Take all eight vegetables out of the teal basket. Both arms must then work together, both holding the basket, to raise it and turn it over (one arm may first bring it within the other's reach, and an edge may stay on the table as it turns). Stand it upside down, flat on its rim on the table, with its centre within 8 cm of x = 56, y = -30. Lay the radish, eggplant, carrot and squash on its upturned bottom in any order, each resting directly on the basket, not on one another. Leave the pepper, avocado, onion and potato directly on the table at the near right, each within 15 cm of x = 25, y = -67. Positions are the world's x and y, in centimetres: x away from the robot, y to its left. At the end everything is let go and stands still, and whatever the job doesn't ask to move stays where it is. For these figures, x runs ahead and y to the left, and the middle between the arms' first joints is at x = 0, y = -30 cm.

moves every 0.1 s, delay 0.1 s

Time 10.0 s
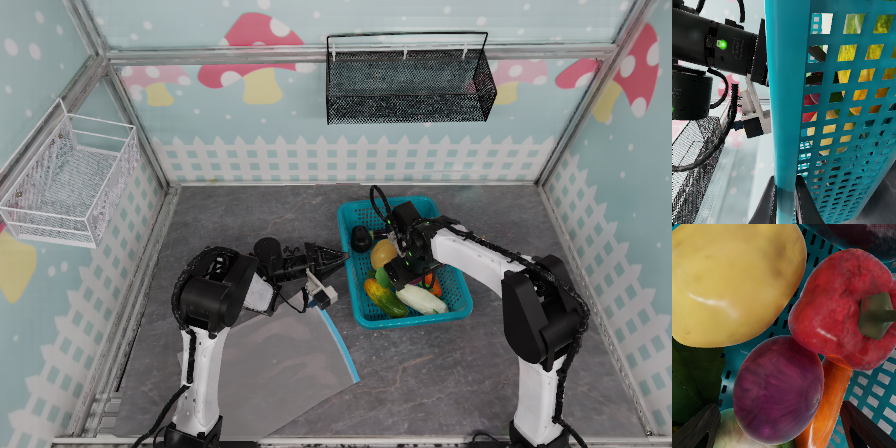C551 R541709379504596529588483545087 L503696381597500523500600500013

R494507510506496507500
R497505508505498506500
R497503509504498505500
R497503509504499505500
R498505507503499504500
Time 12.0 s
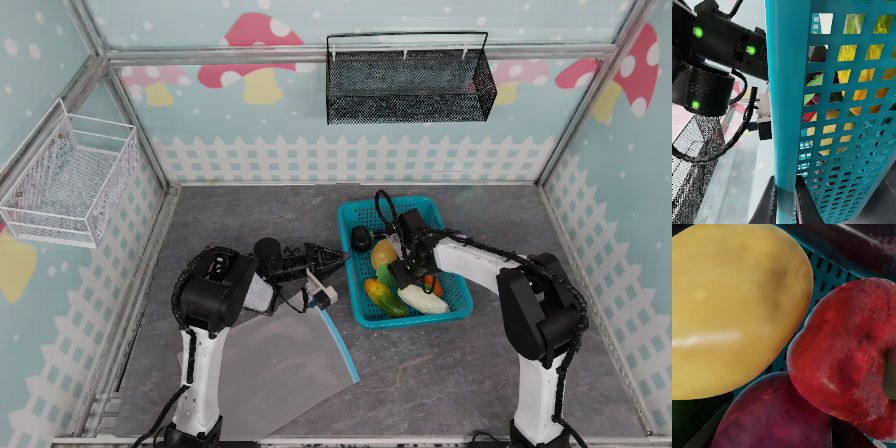C551 R541716383497593536588485545063 L503696381597500523500600500013

R499503495498499500490
R499503496498499500490
R500503496498499500495
R500503496498499500495
R500503496498500500495
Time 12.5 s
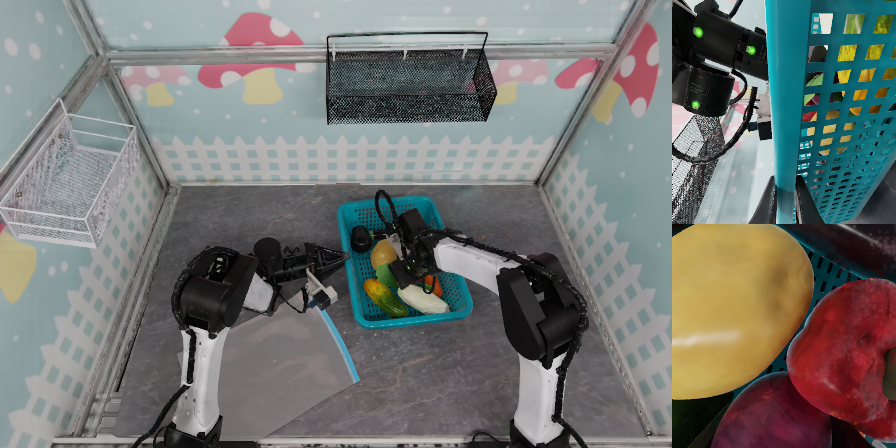C551 R541716383497593536588485546061 L503696381597500523500600500013

R500503496498500500505
R500503496
R500482497
R500462497
R500440498
R502421501
R502428508506501500500
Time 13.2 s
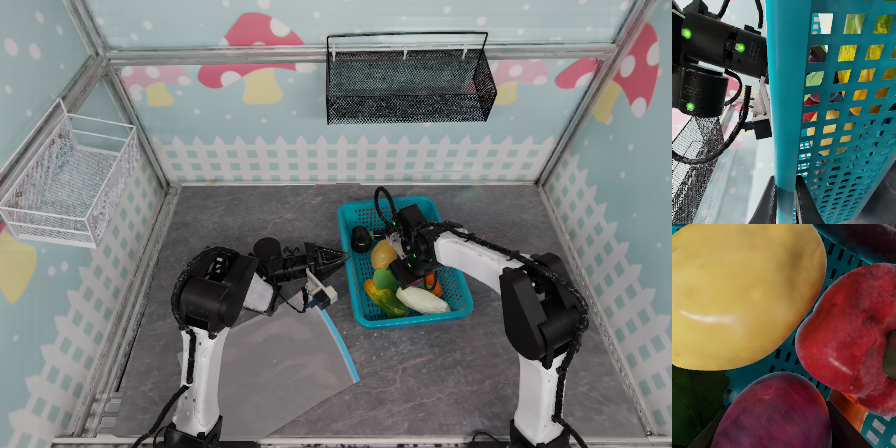C551 R541710379498597526587489548061 L503696381597500523500600499013

R504419510510501501500
R507416507509501500500
R506428509510501500500
R514432506511501501500
R525441499510502500500
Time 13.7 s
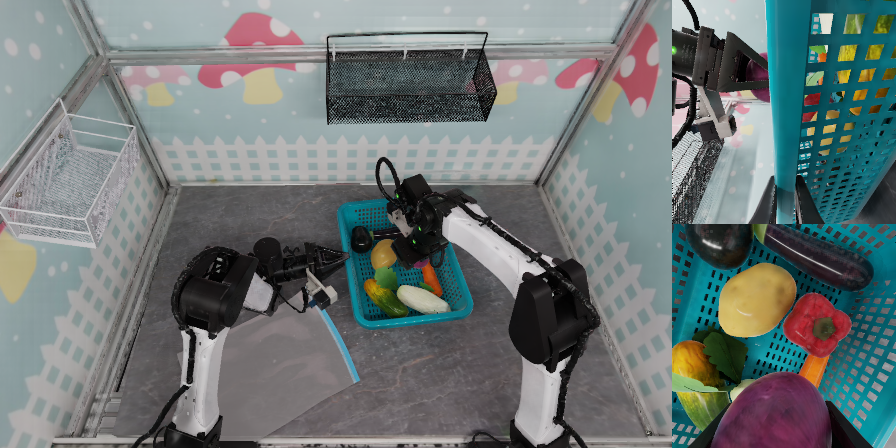C551 R540691379497596526587490549061 L503696381597500523500600499013

R536447496510502500500
R541450497512502501500
R543460496512501501500
R543471494511500500500
R542478495511499500500
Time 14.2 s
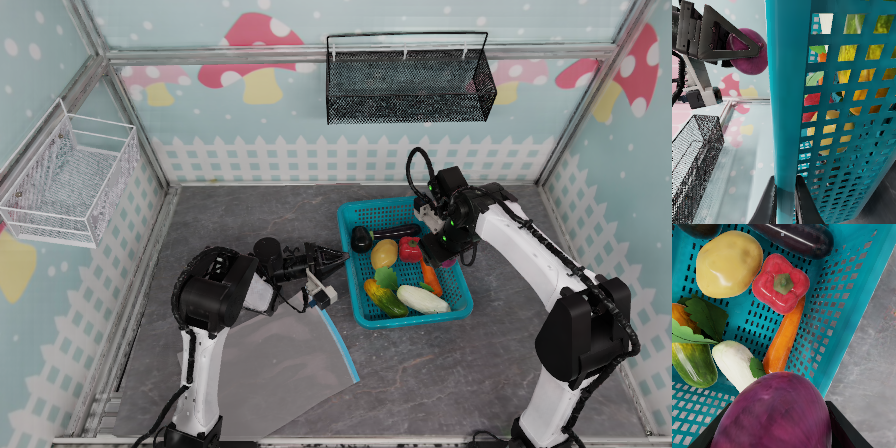C551 R556684372497597524588491547061 L503696381597500523500600499013

R541479497512499500500
R540477500514499500500
R540476503516498500500
R540477503516498500500
R540478503515498499500
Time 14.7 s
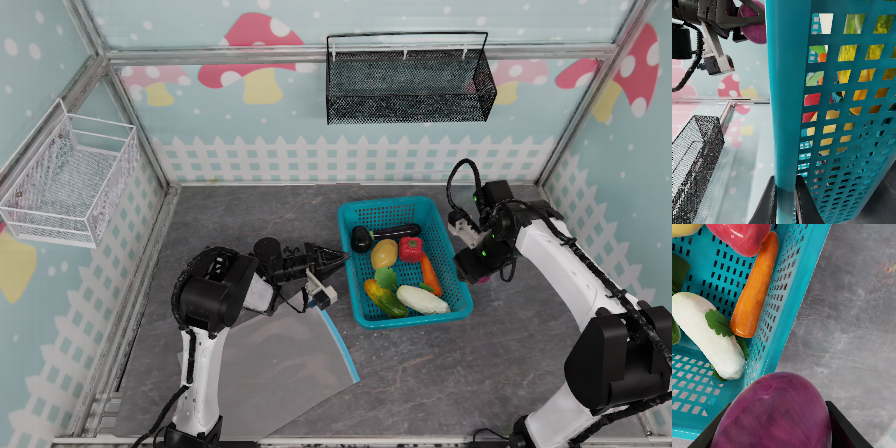C551 R573686363496598522589494546061 L503696381597500523500600499013

R541479504515498498500
R541480503514497498500
R542481502514497497500
R542481501514497497500
R542482501514497496500
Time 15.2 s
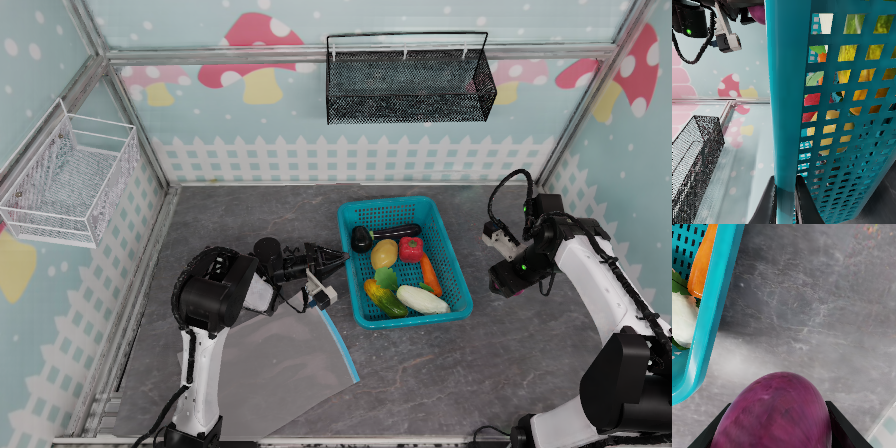C551 R589687357493597523589496545061 L503696381597500523500600499013

R543482501514496496500
R544484501513496495500
R545485500513496494500
R542492501512496494500
R541498501512496493500
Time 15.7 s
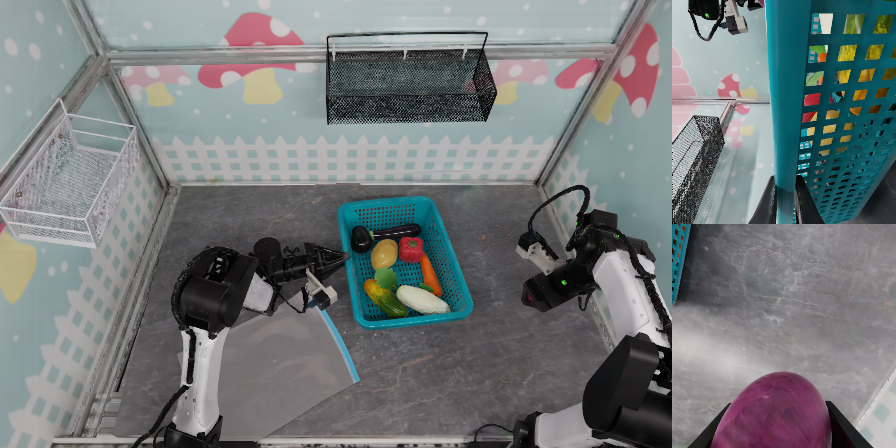C551 R605690351491596525590497544061 L503696381597500523500600499013

R534507505511496493500
R530514509511496492500
R523520514511496492500
R520524518511497492500
R518513520511498492500
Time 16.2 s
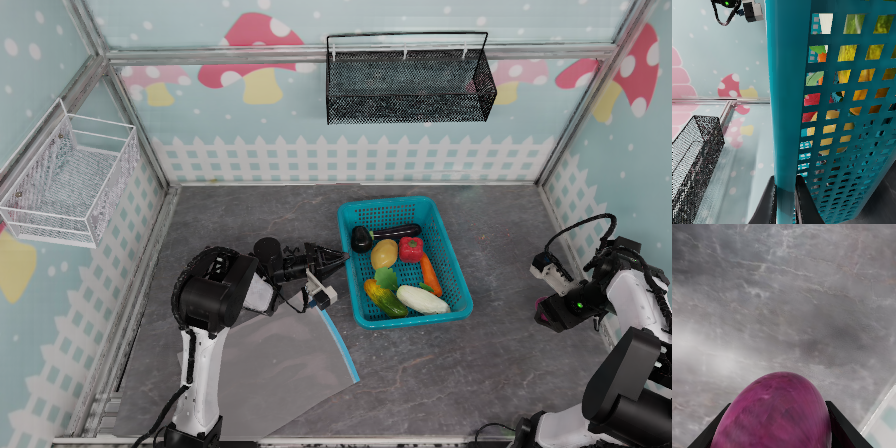C551 R611703346488596525589499547061 L503696381597500523500600499013

R518509522511499491500
R519505523512500491500
R518508521510501492500
R517502519509501492500
R517498520510501492500
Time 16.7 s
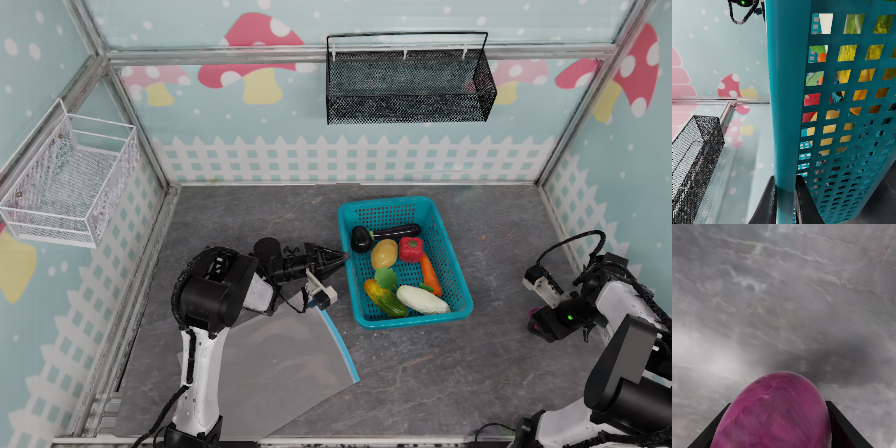C551 R611712347488596526588498548061 L503696381597500523500600499013

R517496520510501492500
R516498518509501493500
R516498518508501493500
R516496517508501493500
R516495517508501493500
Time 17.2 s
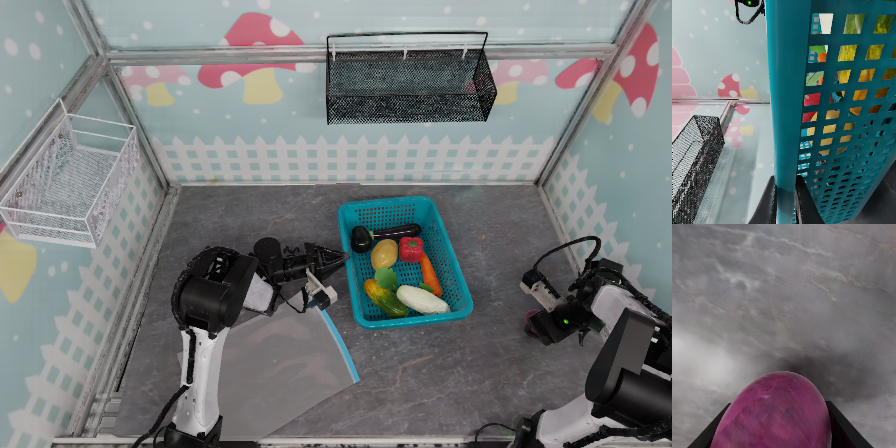C551 R612716347489595528588496548061 L503696381597500523500600499013

R516495517508501493500
R516496517507501493500
R516496517507501492526
R516496517507501492526
R515494516507501492517
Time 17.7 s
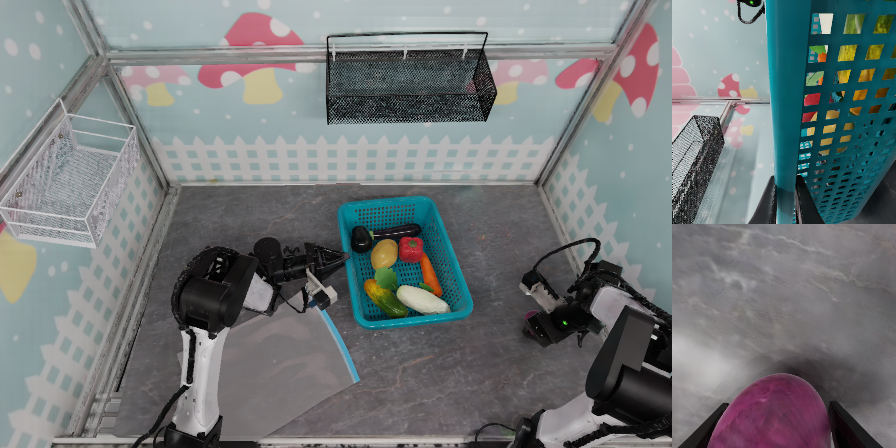C551 R612719347488595528588497547085 L503696381597500523500600499013

R516488517507501492500
R516487517507501492500
R515487516507501492500
R514488514506501493500
R512489512505501494500
